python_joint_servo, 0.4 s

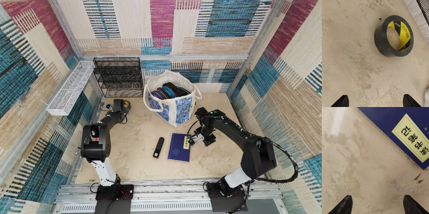R joints 21 91 70 -72 0 -97, 247 -208 108, -2 -2 -100, 88 48 -3, 67. L joints -1 107 70 -14 -6 -56, 479 322 87, 63 11 -77, 68 -56 48, 69. Camera -134 53 879, 65 -1 -76, -2 -100 0
right.servo_j([0.367, 1.586, 1.229, -1.251, -0.001, -1.698])
right.gripper.move(0.067)
left.servo_j([-0.010, 1.861, 1.220, -0.252, -0.111, -0.975])
left.gripper.move(0.069)

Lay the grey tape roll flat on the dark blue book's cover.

right.servo_j([0.101, 1.475, 1.160, -1.283, 0.004, -1.783])
right.gripper.move(0.068)
left.servo_j([0.002, 2.007, 1.486, -0.558, -0.106, -1.200])
left.gripper.move(0.060)
